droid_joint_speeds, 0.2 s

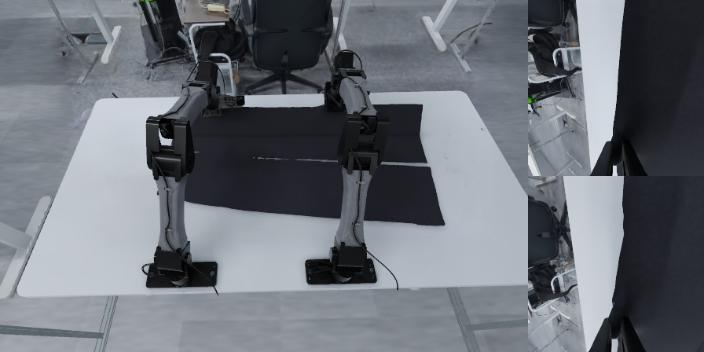R joints -4 136 126 -48 0 84, 586 -267 103, 52 -3 -86, -86 -3 -52, 10. L joints -8 132 115 -36 -4 80, 590 162 96, 60 -1 -80, -80 -5 -59, 10. Camera -180 -11 834, 53 0 -85, -2 -100 -1

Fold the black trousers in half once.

[0.01, -0.34, -0.31, 0.09, 0.05, 0.02, 1.00, 0.00, -0.29, -0.22, 0.03, 0.03, -0.03, 1.00]
